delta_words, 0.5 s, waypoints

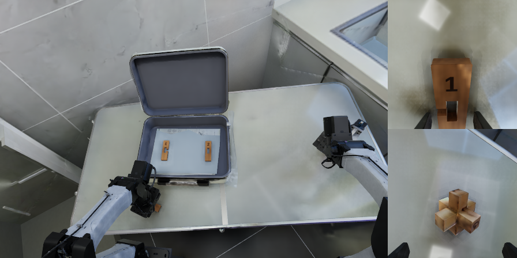R 401 795 344, 45 81 37, 65 -1 -76, 93. L -283 856 187, 0 100 0, 42 0 91, 43. Camera 874, -12 85 51, 99 14 0

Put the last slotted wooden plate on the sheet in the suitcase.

R open 1 L right 0 close 32
